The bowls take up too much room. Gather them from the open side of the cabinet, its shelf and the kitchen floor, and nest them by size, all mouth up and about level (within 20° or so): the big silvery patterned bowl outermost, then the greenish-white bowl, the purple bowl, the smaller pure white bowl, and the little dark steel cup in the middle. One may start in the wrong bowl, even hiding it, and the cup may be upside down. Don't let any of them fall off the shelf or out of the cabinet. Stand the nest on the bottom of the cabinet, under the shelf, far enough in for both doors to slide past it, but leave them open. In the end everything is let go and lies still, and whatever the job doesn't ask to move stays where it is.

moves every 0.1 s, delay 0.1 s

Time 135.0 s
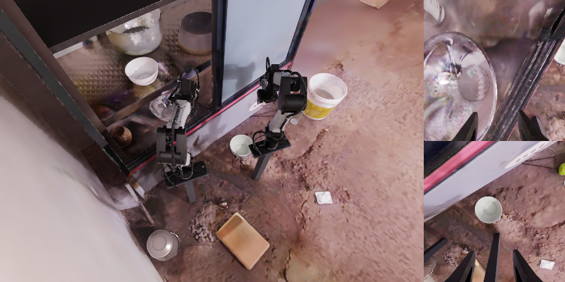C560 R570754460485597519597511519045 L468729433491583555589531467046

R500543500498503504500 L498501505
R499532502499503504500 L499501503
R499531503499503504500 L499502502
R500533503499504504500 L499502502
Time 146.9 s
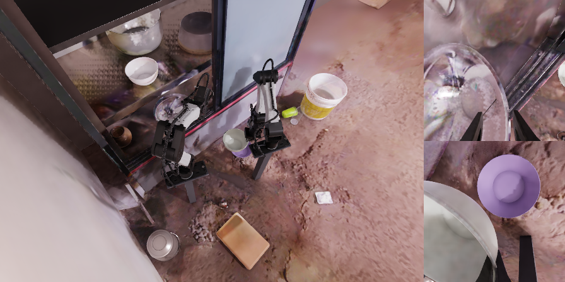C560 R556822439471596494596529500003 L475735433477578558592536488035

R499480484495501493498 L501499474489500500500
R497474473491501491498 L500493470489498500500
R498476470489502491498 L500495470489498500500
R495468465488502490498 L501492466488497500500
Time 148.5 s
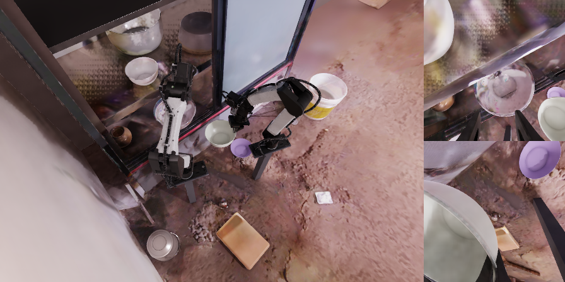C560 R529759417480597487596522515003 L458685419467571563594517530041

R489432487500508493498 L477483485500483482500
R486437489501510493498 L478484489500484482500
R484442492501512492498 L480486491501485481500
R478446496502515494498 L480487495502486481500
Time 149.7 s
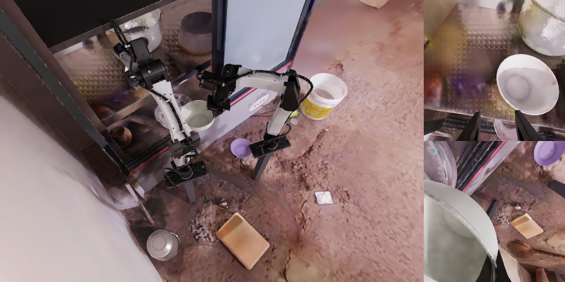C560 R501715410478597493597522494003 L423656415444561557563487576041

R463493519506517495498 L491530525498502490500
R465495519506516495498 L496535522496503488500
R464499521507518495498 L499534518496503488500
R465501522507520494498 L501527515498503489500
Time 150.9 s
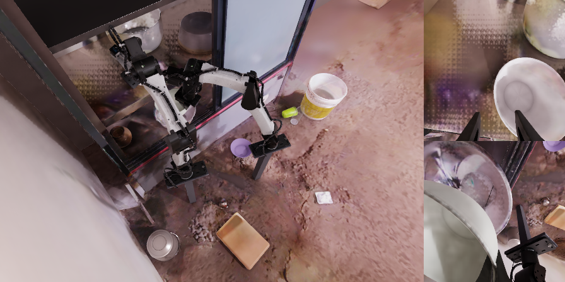C560 R468713420481598505587519454003 L419664422449566555562483577041

R478506512506505503498
R484510511506504500498
R490512510505503499498
R494513509505502498498
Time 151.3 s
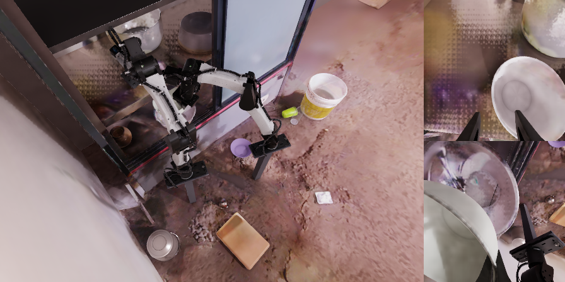C560 R466713420479598506585521452003 L420664422451566556562482576041

R496515508505502497498
R498515508505502496498
R498513508505502497498
R497510508505502498498
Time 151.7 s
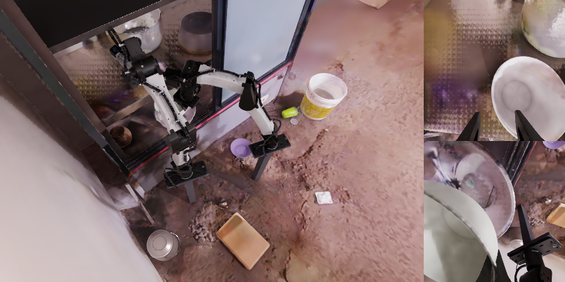C560 R467716420483598505586517452003 L420664422451566556562482576041

R496509508505502499498
R494504509506502500498
R493503509506502501498
R493501509506502501498
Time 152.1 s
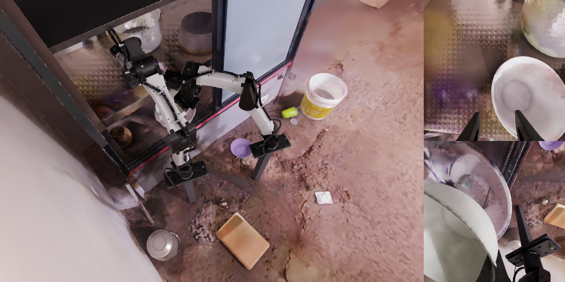C560 R468718419485599504586515451003 L420664422451566556562482576041

R493502509506502501498
R494502508505501501498
R494502506504501501498
R496502504
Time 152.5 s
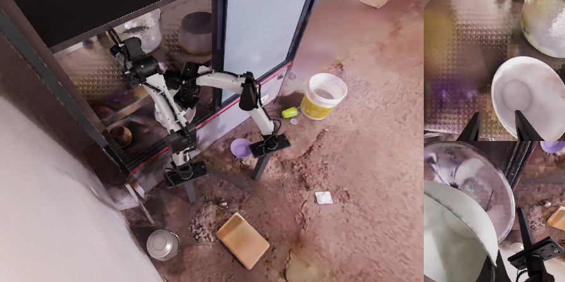C560 R467718421484598508585518451003 L420664422451566556562482576041

R497502502
R498503500
R498503500
R499502500
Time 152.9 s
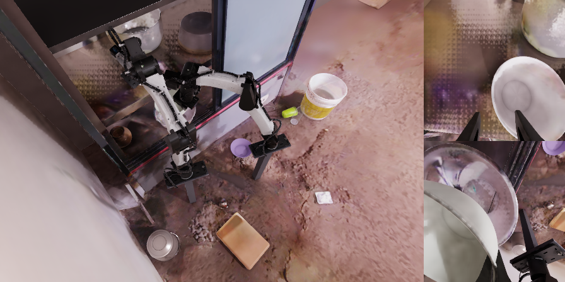C560 R467718422484598510585519451003 L420664422451566556562482576041

R499502500
hold
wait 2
R497494505500499504498 L494502505501501501500
R494489510501499509498 L488505511501502502500
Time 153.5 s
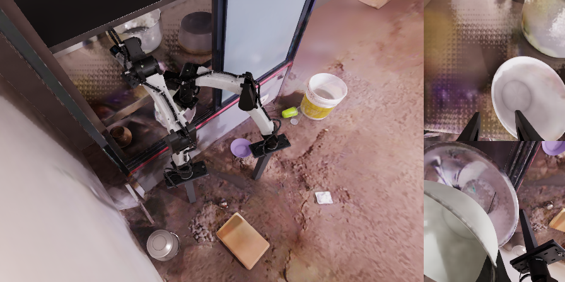C560 R466718422484598510585519451003 L420664422451567556562482576041

R489499514501500511498 L480509517502501502500
R486510516501500512498 L474510523504501503500
R492519514501499510498 L477511524504501503500
R493521510501499509498 L481511523504502502500
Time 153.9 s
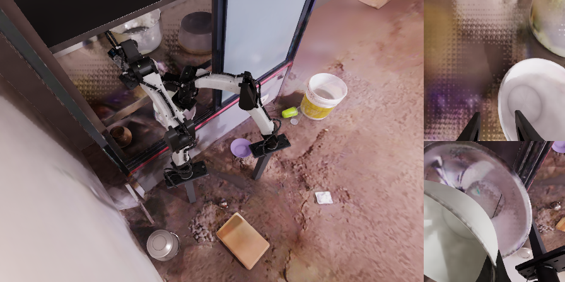C560 R464725425481597511584522450003 L415671425451569553561483578041

R495507504501498509498 L488503518505502503500
R497510503500498507498 L491498513505502503500
R503521502499498503498 L493496509504502502500
R509528500 L495494507504502502500
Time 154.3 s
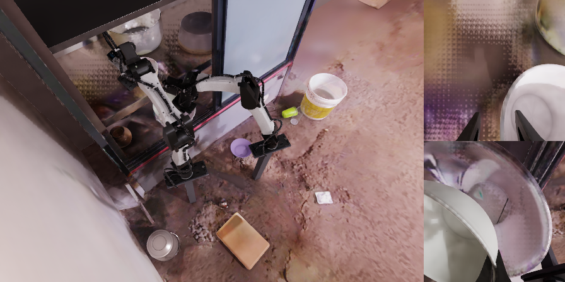C560 R461731426474596513582529450003 L412675428451569553560483578041

R512532500498498497498 L495494507503502502500
R515531499497498495498 L496494507503502502460
R509520500497498497498 L496494507503502502460
R505513500498498499498 L497494506503502502481
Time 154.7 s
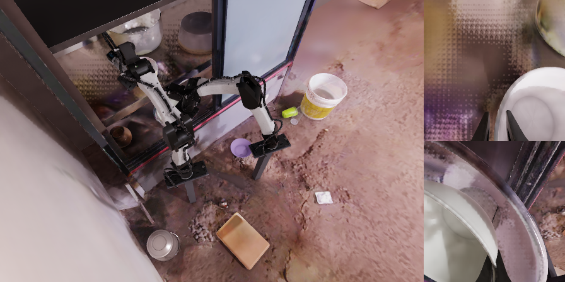C560 R465740426478597512583525450003 L411675429451569553560483578014

R505510500 L497495505503502502492
R506509500498498499498 L497495504503502502491
R506508500498498499498 L497495504502501502491
R506507500498498498498 L498496504
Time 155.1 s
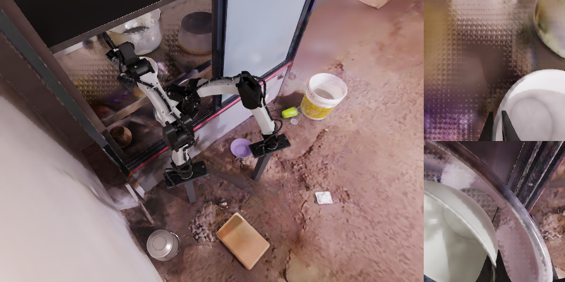C560 R465741426478597512583525450003 L411675429451568554561483577009

R505504499498498499498 L499496503
R502501499498499500514 L500497502
R502501497498499500514 L501497501
R501499498499499500511 L501497500
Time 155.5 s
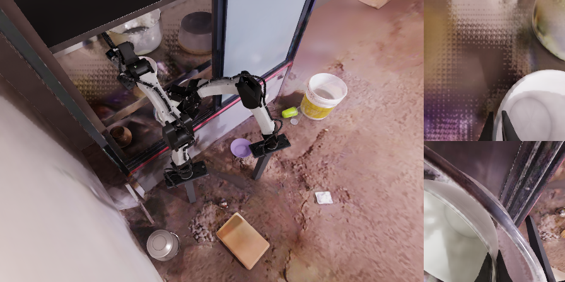C560 R466743426479597511584524451009 L410675430451567555562483577009

R501499498 L501498500
R504490497499500499500 L501498500
R507482496499500498500 L501498500
R512474493499501496500 L503492496500500499492
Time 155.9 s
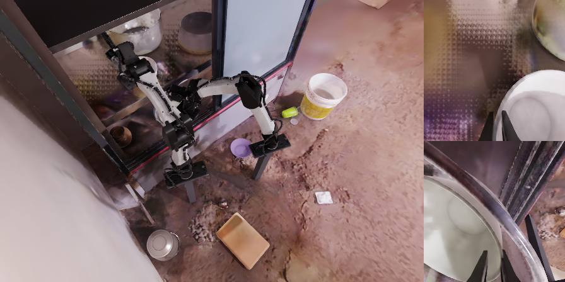C560 R466743426479597510584523451015 L410675430451567555562483577009

R516467491499502495500 L506486492
R516459492502500498500 L514475491502501499492
R515454494506498500500 L522468490504503499492
R517457489507495502500 L531480488503504497492
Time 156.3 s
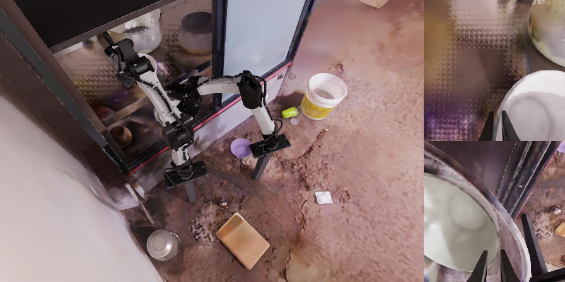C560 R468738425482598509585521451015 L411669429450565557562482576009

R518462483509492504500 L538495487501505494492
R524475478509490503500 L544503484500506494492
R529487476510489501500 L544501480501506495492
R526496478510489501540 L542499478501505497492
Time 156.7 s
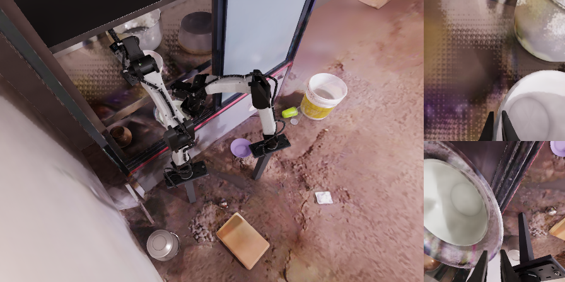C560 R474730418478597511588524459015 L419665428454564561567480572009

R521499480510489502540 L539498478502504498492
R520503481510488503540 L540500481503505499492
R520507480511488503536 L540501483504505499492
R513503488509491504526 L528501486504502500492
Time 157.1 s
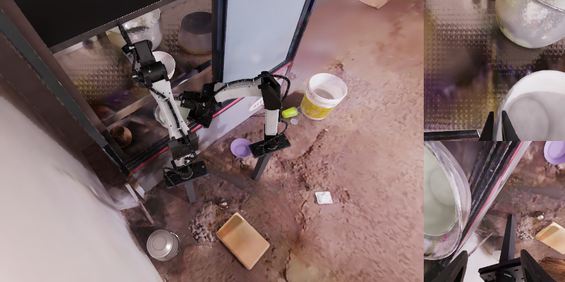C560 R483734410479597512593524472072 L432664425460562568573477564009

R509504490509492504509 L523500489505501500492
R508506492509492504500 L521501491506501501492
R514515488510490503500 L527508494506504501492
R516519484510488503500 L531512494506505501492
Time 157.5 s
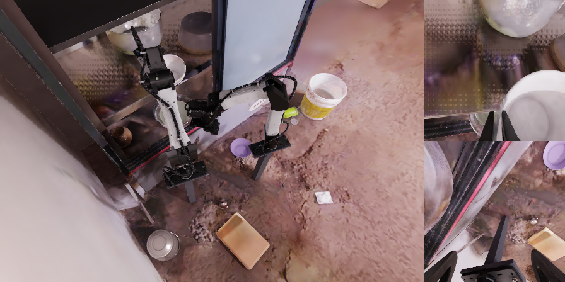C560 R489740404478597514595524483089 L442666423466561572578476557009

R514521484509487504500 L531515494506505500492
R507512491508491505500 L521509496506502500492
R504513492508491505500 L517512498505501500492
R504516491508490505500 L517515500505501500492
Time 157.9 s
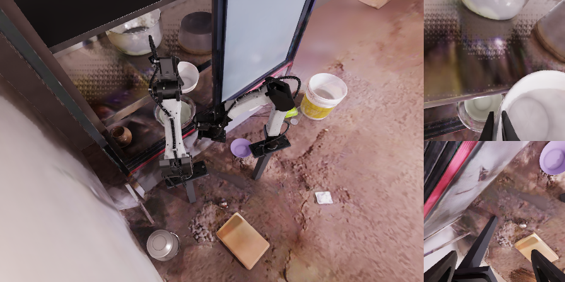C560 R496750398478597515597522496089 L454673423475560576584475547009

R510523488509488504500 L523522500505504500492
R506514492508492504500 L515514498505501500492
R503513492507492504500 L512512499505500500492
R501516491507492504500 L512513501505500500492
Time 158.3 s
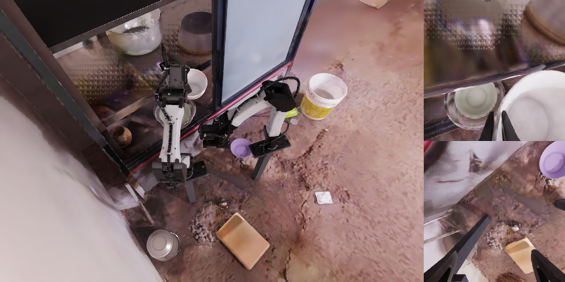C560 R501759393478596515597521508089 L462681423482560578588475540009

R508526488507490502500 L517522502503502501492
R508523492507492500500 L512518501
R507525492507492500500 L513517501503501500492
R504523492506492501500 L513516502503502500492
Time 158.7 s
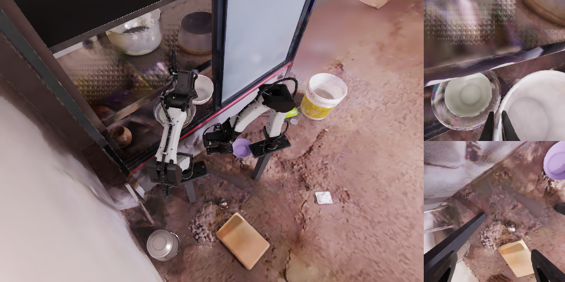C560 R505766388476596515596521518089 L469689424487562578591477534009

R506524491506491501500 L515519501503503500492
R505521493506492501500 L514517501502502500492
R501514496506495502500 L508509500503500500492
R500509498506496502500 L504505499503499500492
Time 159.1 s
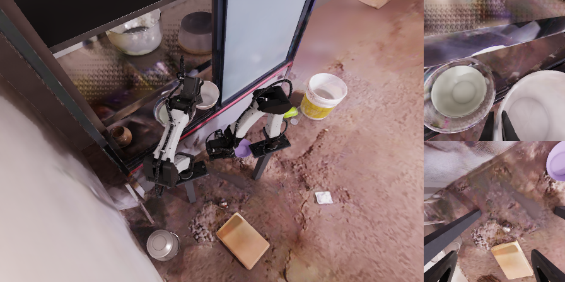C560 R508774384476596514594520527089 L475697425492564577594479527009

R502507501506497501500 L501505499503498500492
R505507502506498500500 L500508497502498501492
R506508504506498499500 L500508496501498501492
R506507504506498499500 L499505496
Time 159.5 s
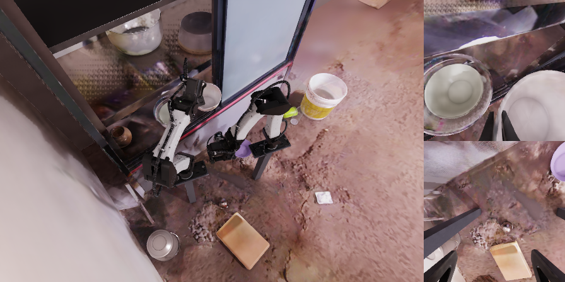C560 R508775382474596513593521531089 L477701425494564576595479525009

R505507504506498499500 L499504497502497500492
R506506504506498499500 L498505497502497500492
R506507504506498499500 L498506496501498500492
R505505505506499499500 L497503496
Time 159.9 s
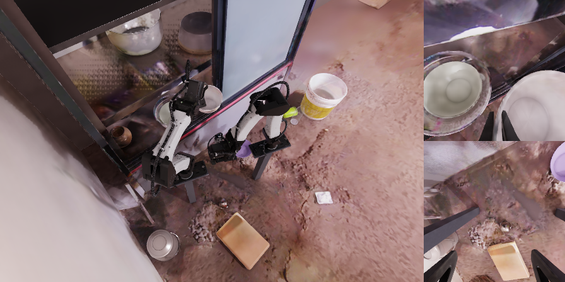C560 R509777382475596513592520532089 L479703425495565576595480524009

R504504505506500499500 L497500497502497500492
R503503505506500499500 L497498497502497500492
R502503505506500499500 L497498497502497500492
R502502506506500499500 L496498497502497500492
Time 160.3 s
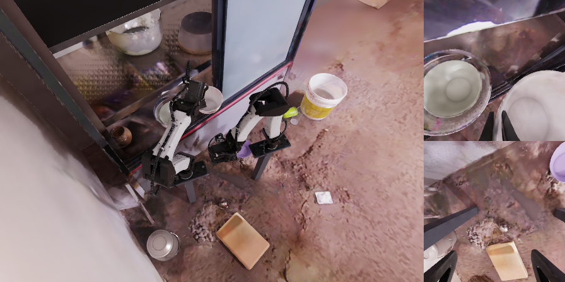C560 R510778382475596513592519533089 L479704425495566575595480523009

R502502506506500500500 L496498497502497500492
R500500505504500500500 L496499497502497500492
R500500503503501500500 L497499498
R500500502 L497500499
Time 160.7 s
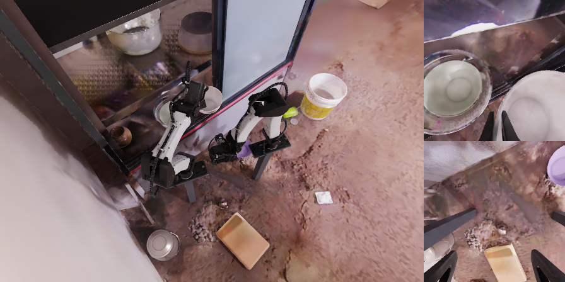C560 R510778382475595517592518535089 L479704424494565576595480524009

hold
hold
hold
hold
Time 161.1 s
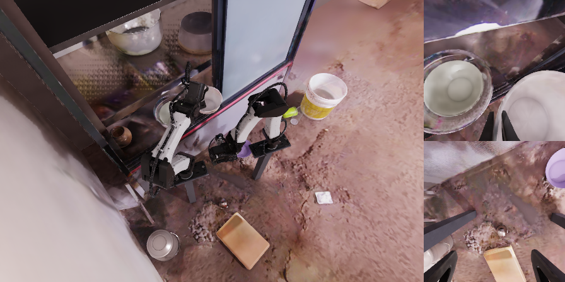C560 R510778383475595518592517535089 L478704424493564576595480525008

hold
R499505495500498501500 L504507502
R498511491501495502500 L507514505499500501492
R500522483502490502500 L515525505497501502492
R500530478502487502500 L521531506497502502492
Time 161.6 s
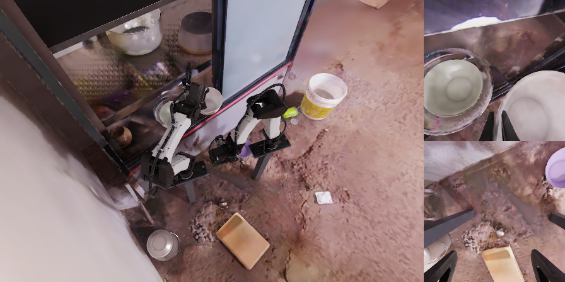C560 R511780381476595519591516537089 L479706424493564576595481525008

R501528480502488503500 L520530507497501501492
R500529480502487502500 L519532506498501501492
R498530478502486503500 L520530507499500501492
R498534475502484502500 L524534506498502501492
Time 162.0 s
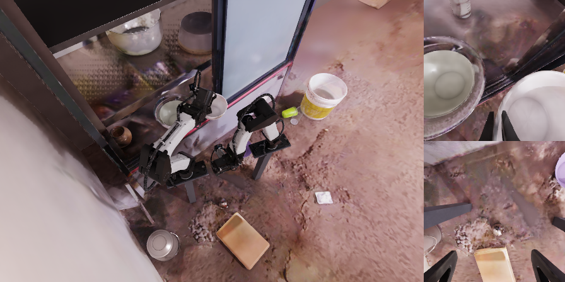C560 R513790374475595518586514549089 L486716425494567574596483523008

R494524479501487503500 L518526506
R492523479500487503500 L517526506
R494526480501486502500 L519527506500500501492
R499535479502484500500 L524535506499502501492
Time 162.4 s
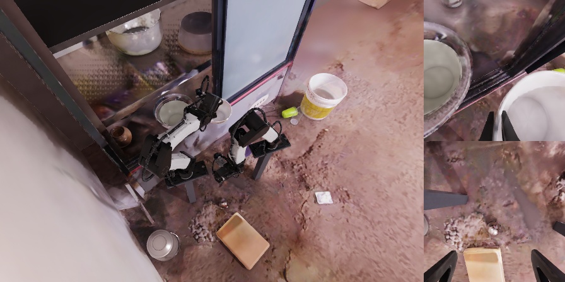C560 R514800368474595517579511560089 L492726426496568573597484520008

R502528484502487500500 L518529504
R500528484501487501500 L518528506
R499530483501487501500 L521528508501500500492
R501537481502485500500 L524536508500501501492
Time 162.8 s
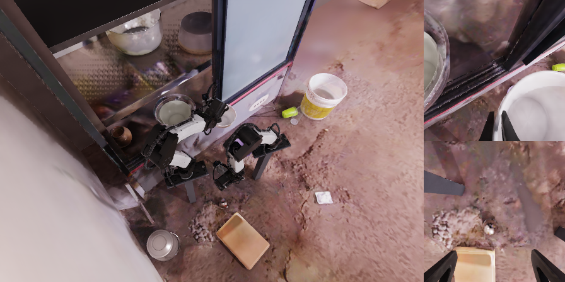C560 R516811363474595517571507570089 L498735427497569572597485518008

R502528486502487500500 L517529506
R503527487502487501500 L517528506
R503530487502487501500 L519529508501500500492
R505538484502485501500 L522538507
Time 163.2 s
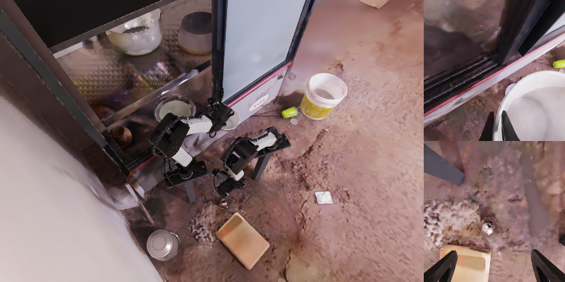C560 R517821358473595516563505578089 L504745428498570571598486516008

R505529489502488500500 L515531504499501502492
R504528490502488501500 L518527507
R503529488502487501500 L523525511502501499492
R504535487502486501500 L527531512
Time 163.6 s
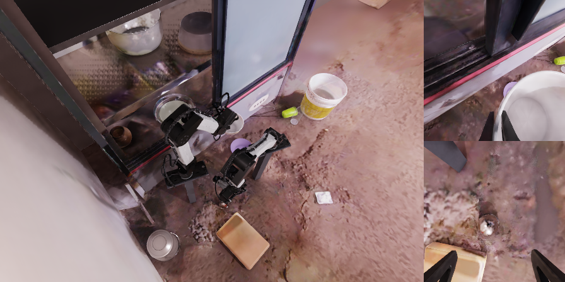C560 R519832354472595515553503584089 L510755430499571571598487515008

R508536489503485501500 L528529514
R507536492503486501500 L529527516503501499492
R505538493502487501500 L529529516504501499492
R504540494502488500500 L526535513
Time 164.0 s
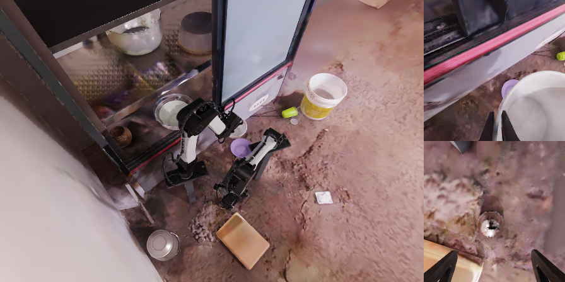C560 R521845349470594513542501591089 L517767432500572570598488513008

R502528497502490500500 L519527509502501501492
R500521502502494500500 L517525510
R497517505501497500500 L517525512501501501492
R497513505 L520535512500502502492
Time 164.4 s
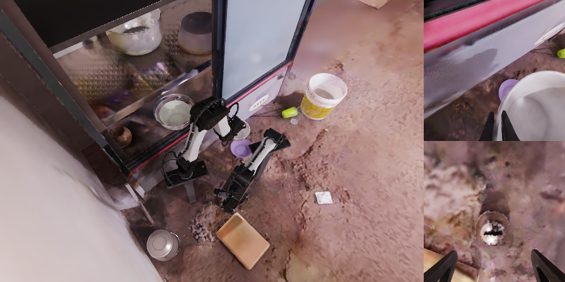C560 R521854347469594512536500593089 L522776434501571571599487512008

R500508507 L519543509499503504492
R502503508 L518546508499505505492
R501502507 L514536506499504504492
R501502507 L514535507500504504492
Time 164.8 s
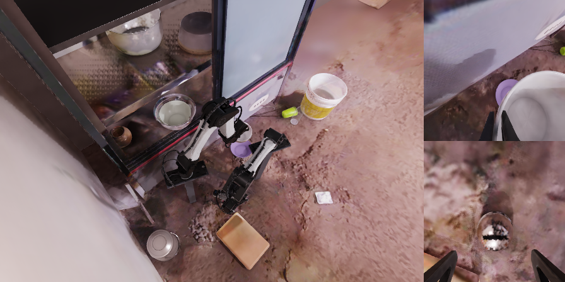C560 R521856347469594512535500594089 L527788437501571570599489511008

R501502507 L516538507500504504492
R501502507 L517547508499505505492
R502502505 L511539503499505506492
R501501502 L508540502499504506492
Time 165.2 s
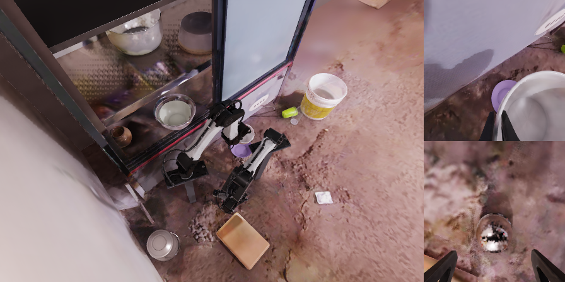C560 R520857348468594512534500594089 L532798440502571571599488509008

L510541504500504506492
L513549507500504506492
L507543503499504507492
L505543501499504508492
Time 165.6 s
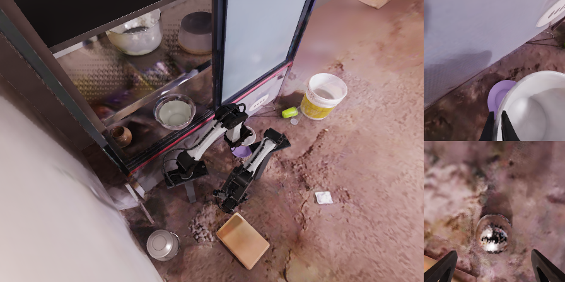C560 R520857348468594511534500594089 L536809443503570571599489507008

L506544502500504507492
L509551504501504507492
L503543499500504508492
L501542498500503508492
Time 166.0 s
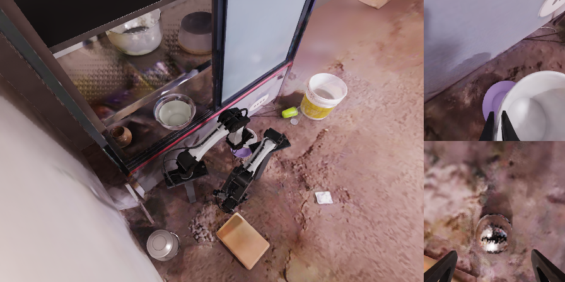C560 R520857348468594511534500594089 L540818446504569572599489505008

L501539499500503508492
L503541501501502507492
L499540497500502507492
L495536494499502508492
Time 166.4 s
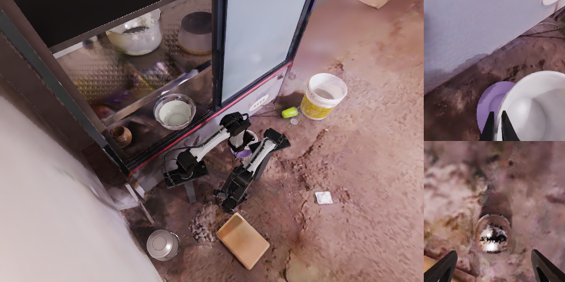C560 R521857348468594511534500594089 L543828448504567574599490504008

L493529493498502508492
L495526494499502507492
L495524495499502506492
L495526493498502507492
